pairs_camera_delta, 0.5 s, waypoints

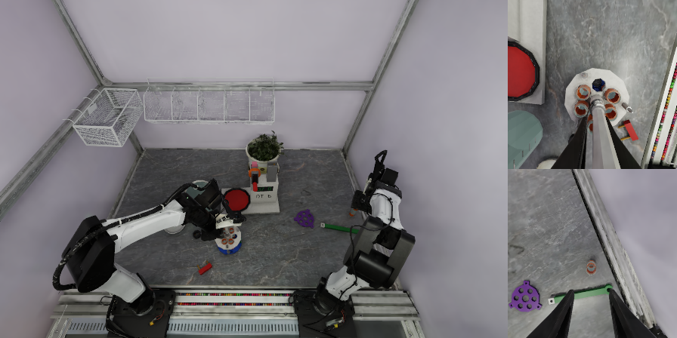R 429 145 875, 16 27 95, 92 30 -24, 48. L -125 242 828, 33 57 75, 14 76 -64, 19. Camera 886, 0 -64 -77

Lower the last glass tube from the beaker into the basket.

R: position x=+0 y=-1 z=+0 rotation rx=-0.2 ry=-0.3 rz=-0.4 grip=-1 | L: position x=+0 y=+3 z=+3 rotation rx=+0.0 ry=-0.3 rz=+0.3 grip=-19
